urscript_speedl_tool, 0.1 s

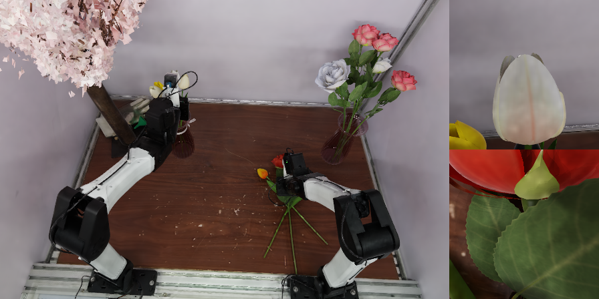R 240 945 428, -2 92 39, 100 1 3, 4. L -145 632 605, 4 11 99, 99 10 -5, 2. Camera 959, 1 85 53, 100 -1 0

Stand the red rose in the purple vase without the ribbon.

speedl(in_tool([0.011, -0.001, -0.013, 0.00, 0.00, 0.00]), a=5) # right
rq_move(255) # right
speedl(in_tool([-0.089, 0.006, 0.039, 0.10, -0.22, -0.02]), a=5) # left
rq_move(255) # left
